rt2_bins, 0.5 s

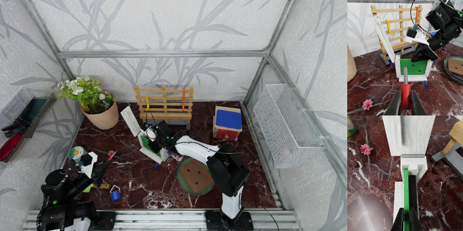R 340 60 126, 39 59 -71, 83 -56 0, 6. L 185 217 231, 80 -56 -21, -58 -82 0, 12. Camera -111 -71 898, 63 1 -78, 0 -100 -1

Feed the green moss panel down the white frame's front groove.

0 128 129 127 128 128 127 207 128 128 128 128 128 128 255
